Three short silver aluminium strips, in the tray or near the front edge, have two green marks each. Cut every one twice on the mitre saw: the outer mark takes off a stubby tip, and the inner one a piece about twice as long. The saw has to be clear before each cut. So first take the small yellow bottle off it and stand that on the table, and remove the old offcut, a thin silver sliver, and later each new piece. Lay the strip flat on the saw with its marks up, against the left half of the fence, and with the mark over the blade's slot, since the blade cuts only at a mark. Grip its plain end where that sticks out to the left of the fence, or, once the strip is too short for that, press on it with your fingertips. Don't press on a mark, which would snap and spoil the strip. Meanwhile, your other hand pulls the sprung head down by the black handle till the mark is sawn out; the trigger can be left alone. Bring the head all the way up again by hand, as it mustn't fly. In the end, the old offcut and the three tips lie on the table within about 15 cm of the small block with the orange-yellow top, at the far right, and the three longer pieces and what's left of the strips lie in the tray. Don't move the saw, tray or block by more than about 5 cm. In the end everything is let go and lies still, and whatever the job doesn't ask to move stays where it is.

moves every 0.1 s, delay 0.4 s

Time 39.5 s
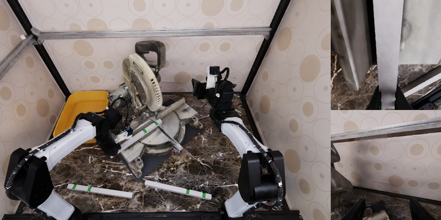C550 R536639404469508595595513529064 L443694341503600503565500424020

R466441477511486499500
R472448479511488499500
R472450479510488499500
R470454480509488499500
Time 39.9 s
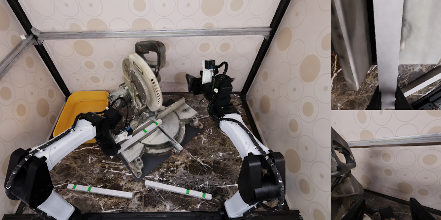C550 R528630403460504592591512539064 L443694341503600503565500424020

R465449479510486499500
R472459483509489499500
R470469491507490498500
R466475499505490498500
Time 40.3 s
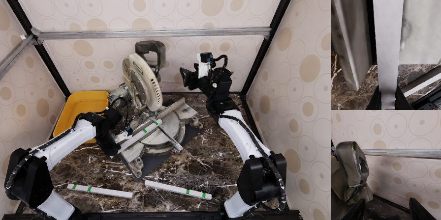C550 R520619400451498587587510549064 L443694341503600503565500424020

R461474503505490498500
R460479509504492498500
R463483514504494498500
R468487518504496498500
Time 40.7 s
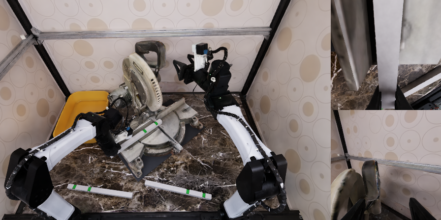C550 R512608398443491582581507558064 L443694341503600503565500424020

R470493520503498498500
R473494519502499498500
R476492516503499499500
R484489507503500499500
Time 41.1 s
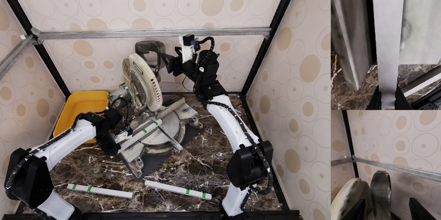C550 R501604404437490577577505564064 L443694341503600503565500424020

R487489504503500499500
R488488503503500499500
R487487503504500500500
R489491501503500499500
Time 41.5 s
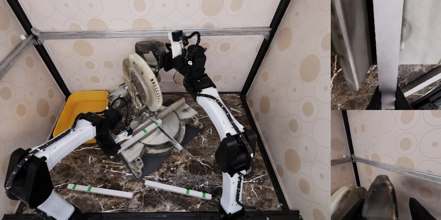C550 R492606413435491575575505566064 L443694341503600503565500424020

R492493497
R494491495
R496488493504500499500
R496486492504500499500
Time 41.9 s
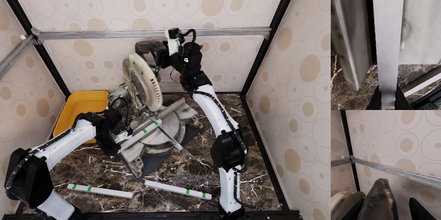C550 R490606416435490576575505565064 L443694341503600503565500424020

R496487493504500499500 L500502503
R496487493504499500500 L499504505
R498491495 L499505507
R500495497 L498507508499499501490
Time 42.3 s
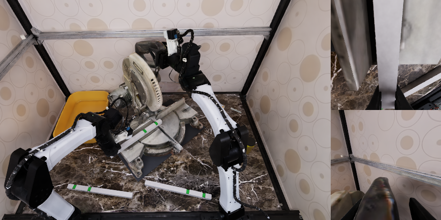C550 R489607417435491576576505565064 L443694341503600503565500424020

R501495498 L498508508
R501496498501500500460 L497509508498499502490
R501496498501500500460 L496509508498498503490
R501496498501500501460 L497507507498498503490
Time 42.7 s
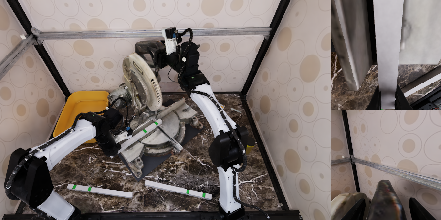C550 R488605416435490575575503566064 L443694341503600503565500424020

R502496499501501501464 L497505505
R502496499501501501464 L496505503
R502496499501501501464 L496505501
R502496499 L496505501
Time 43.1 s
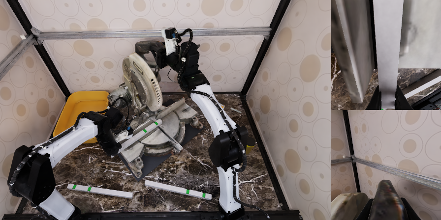C550 R487605415434490575575503566036 L443695343502600502566500425020

R502496499 L497504501
R502496499 L497504500
R502496499 L497504499
R502496499 L497504498
